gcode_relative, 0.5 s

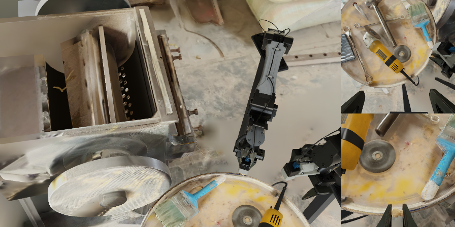R 343 206 92, 37 53 -76, 81 -59 -1, 16. L 275 361 322, 50 3 -87, 1 -100 -3, 92. Camera 746 690 1433, -15 -50 -85, -96 29 0

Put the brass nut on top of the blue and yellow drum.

T1 G91 G1 X13.3 Y26.9 Z-21.9 A0.1 B0.1 C1.7 S12.1
